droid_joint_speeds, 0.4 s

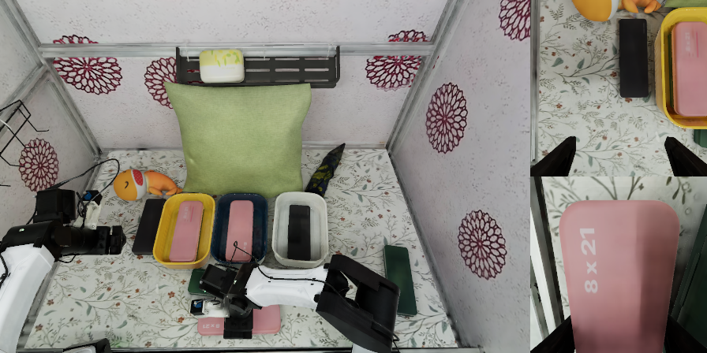R joints 66 101 59 -39 -6 -24, 119 4 25, -2 17 -98, 100 1 -2, 76. L joints 10 65 57 -53 6 9, 274 332 173, 46 -3 -89, -4 -100 2, 86. Camera -108 -69 878, 64 -1 -77, -2 -100 0

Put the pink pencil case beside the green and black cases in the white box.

[0.00, -0.16, 0.49, -0.63, 0.01, -0.02, 0.59, 0.00, 0.00, 0.00, 0.00, 0.00, 0.00, 0.00]
